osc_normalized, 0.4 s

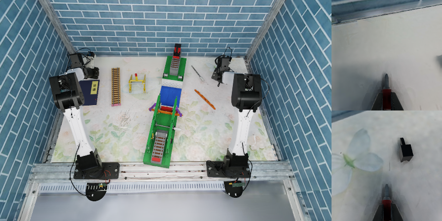R 572 -367 19, 63 -31 -71, -45 -89 -1, 11. L 603 417 18, 70 -13 -70, -20 -98 -1, 11. Camera -171 13 890, 49 -3 -87, -1 -100 2

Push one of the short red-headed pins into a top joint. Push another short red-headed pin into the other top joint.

[-0.069, 0.022, 0.166, 0.007, 0.036, 0.031, 1.00, -0.079, -0.013, 0.165, -0.011, 0.049, -0.048, 1.00]
